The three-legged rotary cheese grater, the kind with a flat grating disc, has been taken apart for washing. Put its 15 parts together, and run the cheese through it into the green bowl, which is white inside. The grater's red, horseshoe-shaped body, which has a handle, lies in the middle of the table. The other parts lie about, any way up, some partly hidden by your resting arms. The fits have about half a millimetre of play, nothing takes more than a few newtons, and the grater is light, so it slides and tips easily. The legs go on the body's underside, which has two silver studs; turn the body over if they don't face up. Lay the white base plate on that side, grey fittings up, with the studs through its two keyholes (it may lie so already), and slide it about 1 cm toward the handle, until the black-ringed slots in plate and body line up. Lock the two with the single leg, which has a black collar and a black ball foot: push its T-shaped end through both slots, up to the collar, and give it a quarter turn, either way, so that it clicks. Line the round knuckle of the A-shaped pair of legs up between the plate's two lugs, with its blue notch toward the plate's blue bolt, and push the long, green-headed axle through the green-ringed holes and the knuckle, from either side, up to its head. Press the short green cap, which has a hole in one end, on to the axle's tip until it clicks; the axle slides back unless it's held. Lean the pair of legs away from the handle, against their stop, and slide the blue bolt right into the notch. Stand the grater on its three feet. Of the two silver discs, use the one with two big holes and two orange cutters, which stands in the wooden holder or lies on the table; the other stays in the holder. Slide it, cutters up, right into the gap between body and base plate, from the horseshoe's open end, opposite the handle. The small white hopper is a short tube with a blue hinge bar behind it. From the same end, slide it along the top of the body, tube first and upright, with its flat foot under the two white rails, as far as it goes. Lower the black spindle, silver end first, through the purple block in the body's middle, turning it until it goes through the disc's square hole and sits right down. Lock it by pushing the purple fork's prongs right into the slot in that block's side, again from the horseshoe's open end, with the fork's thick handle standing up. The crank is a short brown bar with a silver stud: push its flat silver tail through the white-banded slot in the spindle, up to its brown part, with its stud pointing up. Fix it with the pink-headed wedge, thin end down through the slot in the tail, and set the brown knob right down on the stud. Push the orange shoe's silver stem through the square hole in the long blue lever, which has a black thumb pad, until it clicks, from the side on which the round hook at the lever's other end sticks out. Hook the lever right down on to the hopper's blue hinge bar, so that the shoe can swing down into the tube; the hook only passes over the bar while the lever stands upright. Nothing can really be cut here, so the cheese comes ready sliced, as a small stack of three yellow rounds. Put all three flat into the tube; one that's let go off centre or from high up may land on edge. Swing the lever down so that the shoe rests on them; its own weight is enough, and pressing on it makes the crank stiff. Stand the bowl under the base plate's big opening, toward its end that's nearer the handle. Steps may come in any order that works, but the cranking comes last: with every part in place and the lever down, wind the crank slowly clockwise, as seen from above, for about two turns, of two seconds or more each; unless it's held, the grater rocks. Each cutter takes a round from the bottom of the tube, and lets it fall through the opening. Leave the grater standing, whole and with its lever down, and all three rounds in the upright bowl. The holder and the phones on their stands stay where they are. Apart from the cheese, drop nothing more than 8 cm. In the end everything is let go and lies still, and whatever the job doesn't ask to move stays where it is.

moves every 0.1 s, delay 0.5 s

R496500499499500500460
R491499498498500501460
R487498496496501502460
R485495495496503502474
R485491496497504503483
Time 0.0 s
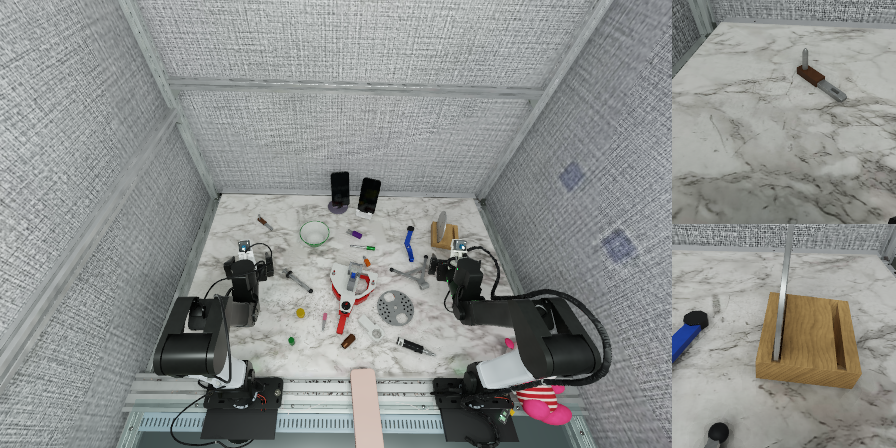C553 R596701371515538591599489488099 L430701368478537590598507521098

R486491497496506503495
R487492496495506503500
R487493495495507503500
R487494494494507503500
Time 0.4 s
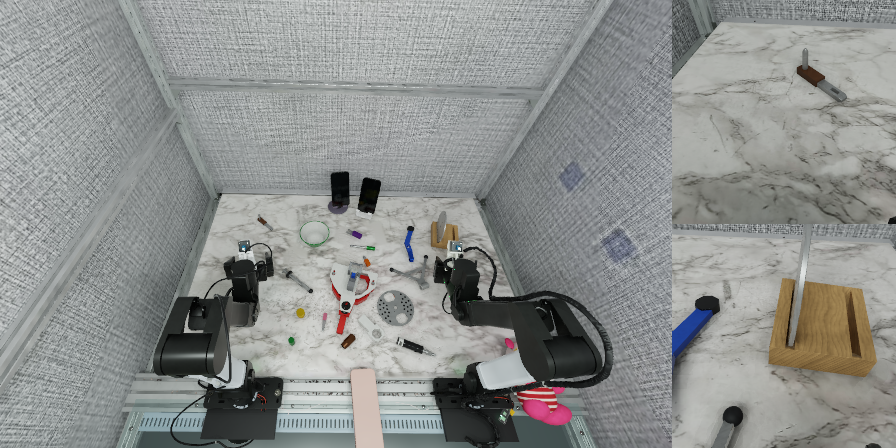C553 R591703369512543589599489491038 L430701368478537590598507521098

R486495493494507502500
R485494493494507502500
R485493492494507502500
R484492491493508503500
